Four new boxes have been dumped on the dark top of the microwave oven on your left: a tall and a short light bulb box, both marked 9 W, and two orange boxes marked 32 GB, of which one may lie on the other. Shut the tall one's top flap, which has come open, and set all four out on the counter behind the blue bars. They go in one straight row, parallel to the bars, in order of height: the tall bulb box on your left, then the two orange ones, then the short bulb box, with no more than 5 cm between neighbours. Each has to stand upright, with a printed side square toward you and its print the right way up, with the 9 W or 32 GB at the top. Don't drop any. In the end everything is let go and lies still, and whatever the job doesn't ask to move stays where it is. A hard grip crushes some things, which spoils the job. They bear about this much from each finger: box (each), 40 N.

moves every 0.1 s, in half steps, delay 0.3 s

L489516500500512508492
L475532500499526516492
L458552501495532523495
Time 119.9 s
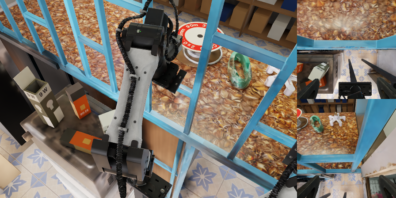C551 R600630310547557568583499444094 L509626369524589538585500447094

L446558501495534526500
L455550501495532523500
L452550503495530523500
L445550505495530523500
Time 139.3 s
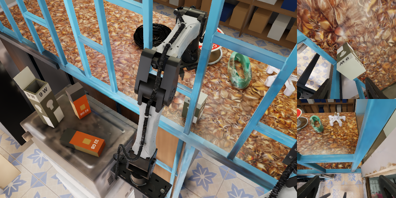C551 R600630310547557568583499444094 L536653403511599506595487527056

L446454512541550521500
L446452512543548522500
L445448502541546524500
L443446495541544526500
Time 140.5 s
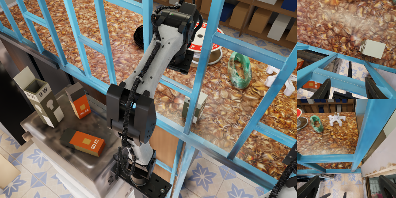C551 R600630310547557568583499444094 L519635390505592538595507470056

L464486479513496504491
L466490483511494506491
L469492486509494506491
L469494489509494506491
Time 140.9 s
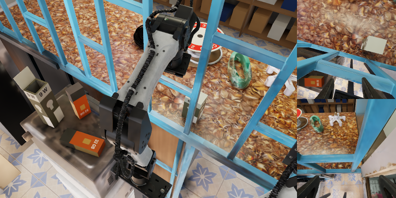C551 R600630310547557568583499444094 L516633385505591542595508470044

L469494489510494504491
L469494489510494504491
L472494492510494504491
L477494497509496506491
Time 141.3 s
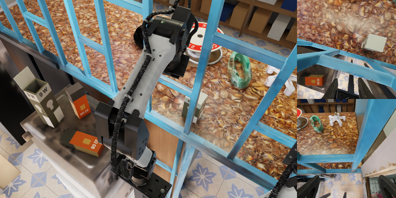C551 R600630310547557568583499444094 L514632383505590543595508471031

L479498502507496507491
L480498503507496507491
L480498503509496506492
L480498503509496506494
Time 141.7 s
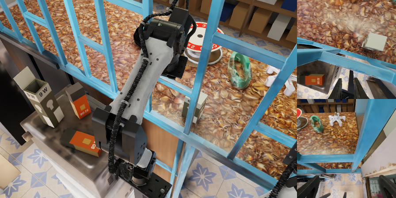C551 R600630310547557568583499444094 L513631381506590544596508472018

L484496504507496504495
L490492507509498503495
L497494509506498500500
L500496508
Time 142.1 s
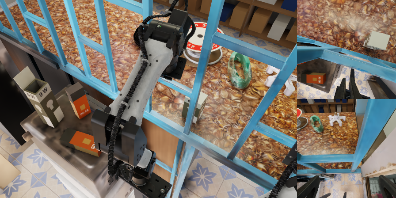C551 R600630310547557568583499444094 L512632380504590544596510472007

L503496508
L503498506
L504498504
hold
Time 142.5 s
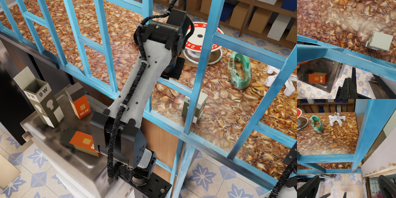C551 R600630310547557568583499444094 L510631381502589546596512474000

hold
hold
hold
L481498482500496503500
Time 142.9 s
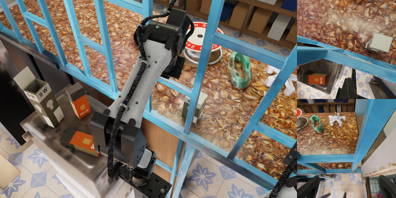C551 R600630310547557568583499444094 L511631381502588547596512474000

L461496465501492504500
L447490451504492504500
L440488441507492504500
L429488450509486506500
L419490466509480506500
L428494480506480506500
L434498502504480504500
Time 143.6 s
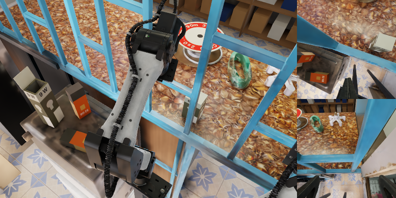C551 R600630310547557568583499444094 L505628377501585553597512479000

L438496521504480501500
L435492538508478500500
L436490546510480498500
L437490553510482498500
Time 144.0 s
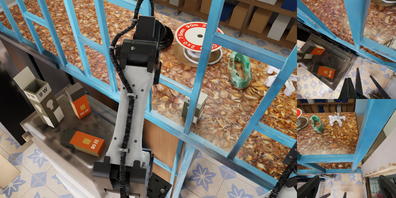C551 R600630310547557568583499444094 L490626373488581558599516498000

L433492557508482497500
L450492552508488497500
L448488550511488497500
L444484549514486497500
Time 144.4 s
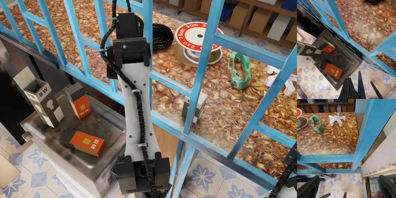C551 R600630310547557568583499444094 L477625377476578558597517517000

L430480549516482498500
L443480545513486498500
L440478547514488497500
L434474547516488498500
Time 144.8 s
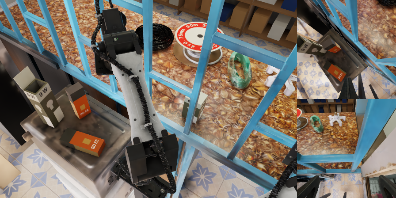C551 R600630310547557568583499444094 L467626382469578555594517529000

L421474549517484500500
L440476545514488500500
L438478543517490500500
L431476542517488500500
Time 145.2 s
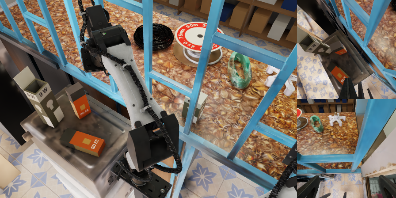C551 R600630310547557568583499444094 L458627385464577552591516539000

L416478543517482500500
L433478543517488500500
L433482543517488500500
L427482541518486498500
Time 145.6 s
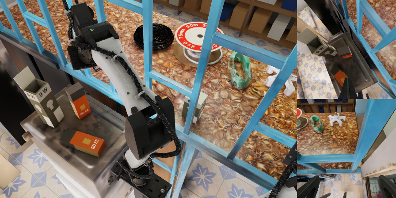C551 R600630310547557568583499444094 L445627389458575550585515550000

L414480542520482500500
L428482539518486498500
L430486538518486498500
L424484538520484500500
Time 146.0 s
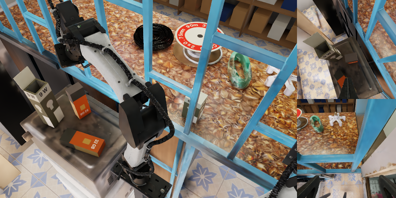C551 R600630310547557568583499444094 L434627393453574548580514558000

L410484541520482500500
L427488538518486498500
L425490536520486500500
L423492533520484500500
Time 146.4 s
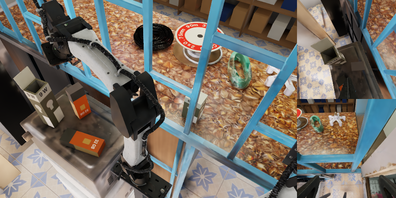C551 R600630310547557568583499444094 L422628395448572546575511566000

L407490535521482501500
L423492533518486501500
L424498532517486503500
L420498531517484503500
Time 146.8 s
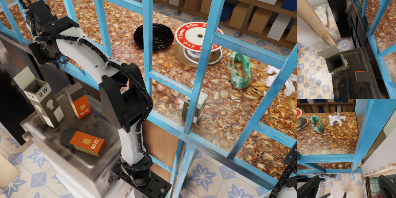C551 R600630310547557568583499444094 L413629398445571544569509571000

L404498532520482503500
L420498528517484503500
L421510524516484501500
L421516521514484503500
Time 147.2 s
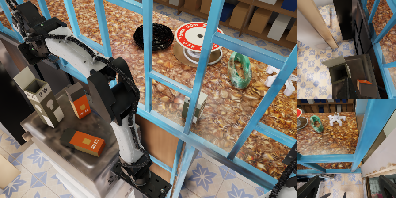C551 R600630310547557568583499444094 L400631401441568543563505578000

L410520521516484504500
L428518516511486503500
L438520515509488503500
L448516516509490503500
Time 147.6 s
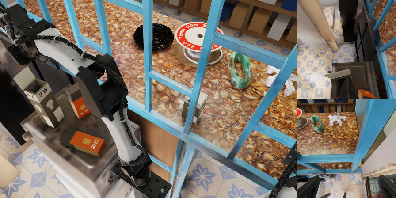C551 R600630310547557568583499444094 L389634403438567541557502582000

L446516515509490503500
L448520511507490501500
L458516509507492501500
L466514509506492503500
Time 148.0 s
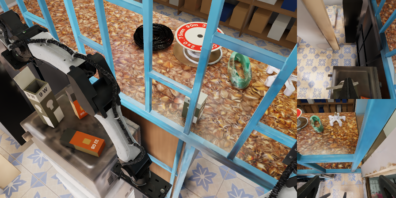C551 R600630310547557568583499444094 L383639404437567539553501585000

L470510510506494503500
L470514510506494503500
L470520510506494500500
L469524509504494499500
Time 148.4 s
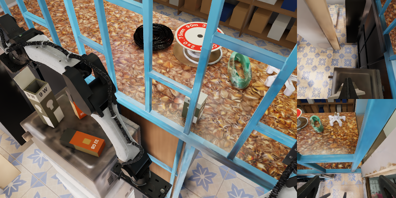C551 R600630310547557568583499444094 L378642403436567537550500586000

L470526507504494499500
L473520507503494500500
L476510507504496501500
L479506510504496501500
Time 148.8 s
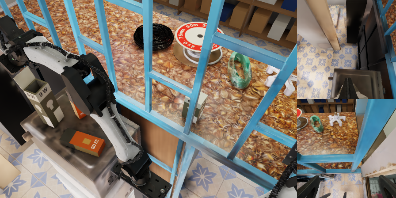C551 R600630310547557568583499444094 L377644404435567537549500587000

L480506509504496501500
L482506510
L482504510
L483504509
L489500506
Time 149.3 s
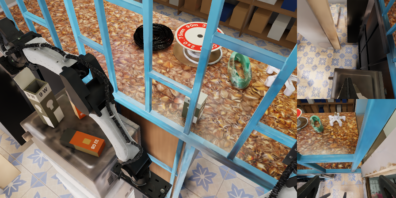C551 R600630310547557568583499444094 L376645403435567536549500587000

L496496501
L497494500
L500496500
hold
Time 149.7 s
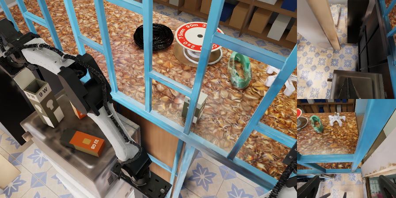C551 R600630310547557568583499444094 L374646405435567536547499588000

hold
hold
L507508496499502499500
L514516494497502494500
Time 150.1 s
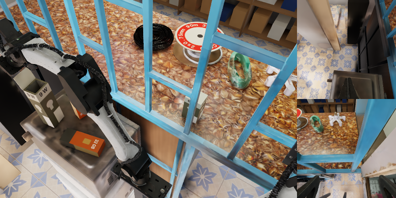C551 R600630310547557568583499444094 L373646405434566536547498588000

L523520491496502493500
L530524487494502492500
L539520483494502492500
L545504482497504494500
L548484482
L555482481497504497500
L555486484497504497500
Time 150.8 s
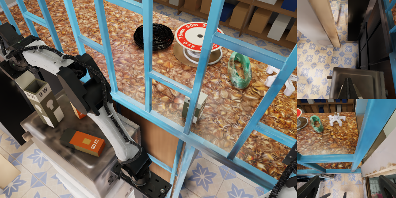C551 R600630310547557568583499444094 L375651404437569534547499588000

L555490484497504494500
L548488482499502499500
L544488487501502501500
L542488488507498507500
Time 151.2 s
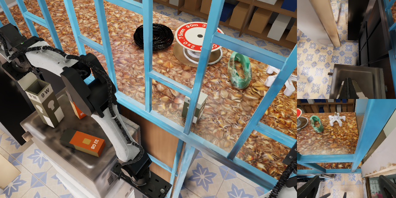C551 R600630310547557568583499444094 L378650401437570534547499588000

L542488491510496513500
L547496492513498518500
L549506492513502524500
L547516492513502527500
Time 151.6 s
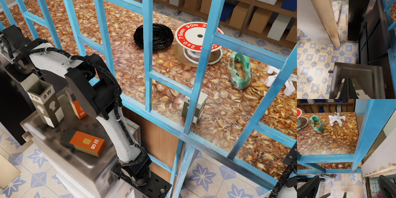C551 R600630310547557568583499444094 L382649398435568535546498589000

L544526492512502525500
L540542494509504523500
L534528497512504525500
L525494503513504527500
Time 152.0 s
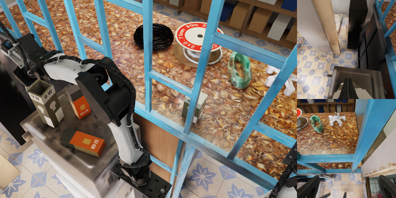C551 R600630310547557568583499444094 L388650396427556539545497589000

L520476508514504528500
L519476510513506527500
L523488505510506521500
L521486504506506517500
